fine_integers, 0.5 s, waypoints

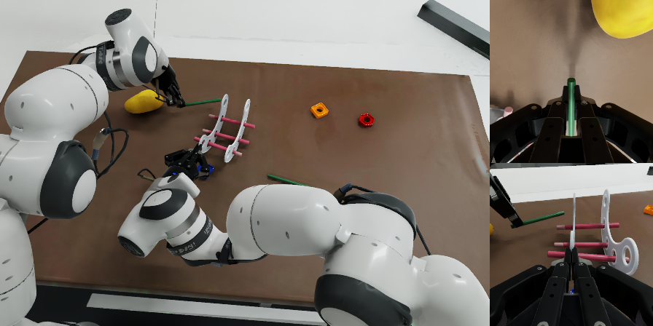R 512 147 94, 92 -26 -31, -27 -96 1, 4. L 704 230 49, 4 -28 -96, 97 23 -3, 8. Camera 14 -5 929, 48 2 -87, 6 -100 1
51184,14671,9449,23982,-3198,17357,434,70397,22965,4921,18030,22974,-2890,840

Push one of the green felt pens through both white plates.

51186,14679,9438,24003,-3197,17346,0,73377,26778,8143,22266,18685,-3864,19
